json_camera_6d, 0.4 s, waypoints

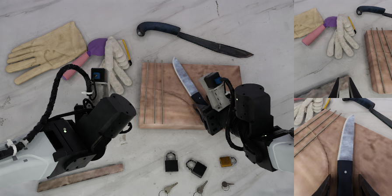R 150 14 751, -45 -33 83, 83 -50 25, 44. L -103 12 678, 0 -41 91, 100 3 1, 14. Camera 723, 2 -44 -90
{"right": {"position": [0.150, 0.014, 0.751], "rotation": [-0.329, -0.805, -0.493, 0.831, -0.495, 0.254], "gripper": 0.044}, "left": {"position": [-0.103, 0.012, 0.678], "rotation": [0.033, -0.912, -0.409, 0.999, 0.030, 0.013], "gripper": 0.014}}

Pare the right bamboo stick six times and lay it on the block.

{"right": {"position": [0.158, 0.001, 0.712], "rotation": [-0.332, -0.810, -0.484, 0.829, -0.495, 0.259], "gripper": 0.045}, "left": {"position": [-0.103, 0.012, 0.678], "rotation": [0.031, -0.911, -0.411, 1.000, 0.028, 0.013], "gripper": 0.014}}
